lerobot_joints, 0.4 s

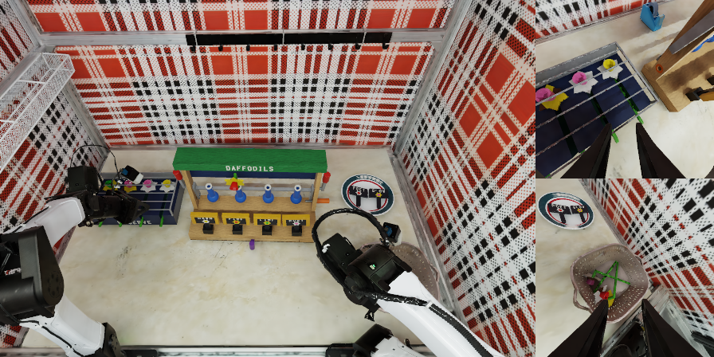R joints 36 51 47 -87 49 61, 155 -350 196, 42 -63 -65, -54 -75 38, 44. L joints 14 95 60 -25 32 35, 400 310 117, 54 -41 -74, -53 -84 8, 34. Camera -130 -72 877, 64 1 -77, 0 -100 -1
{"right_j1.pos": 36.0, "right_j2.pos": 51.2, "right_j3.pos": 46.6, "right_j4.pos": -86.8, "right_j5.pos": 49.4, "right_j6.pos": 61.5, "right_grip.pos": 48, "left_j1.pos": 13.9, "left_j2.pos": 95.2, "left_j3.pos": 59.9, "left_j4.pos": -24.5, "left_j5.pos": 31.9, "left_j6.pos": 35.4, "left_grip.pos": 36}

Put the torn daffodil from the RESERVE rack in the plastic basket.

{"right_j1.pos": 36.0, "right_j2.pos": 51.2, "right_j3.pos": 46.6, "right_j4.pos": -86.8, "right_j5.pos": 49.4, "right_j6.pos": 61.5, "right_grip.pos": 47, "left_j1.pos": 17.7, "left_j2.pos": 89.5, "left_j3.pos": 48.3, "left_j4.pos": -16.0, "left_j5.pos": 9.6, "left_j6.pos": 14.0, "left_grip.pos": 37}
